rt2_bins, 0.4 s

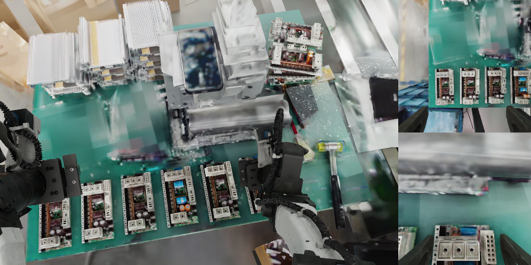R 301 -207 27, 67 0 -75, 1 -100 0, 80. L 268 221 249, 45 0 -89, 0 -100 0, 92. Camera 62 -15 802, 40 -7 -91, -16 -99 0

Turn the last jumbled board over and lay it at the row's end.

0 120 128 148 128 128 128 33 128 128 128 128 128 128 1
